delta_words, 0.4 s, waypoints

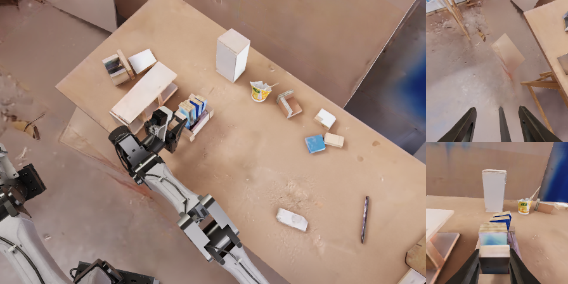R -99 976 446, 61 14 78, 79 -4 -61, 36. L -452 855 231, -27 83 49, 88 0 48, 57. Camera 1060, 0 93 36, 100 0 0

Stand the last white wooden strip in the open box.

R left 1 near 2 tipaway 0 open 20 L right 0 tipaway 0 open 1
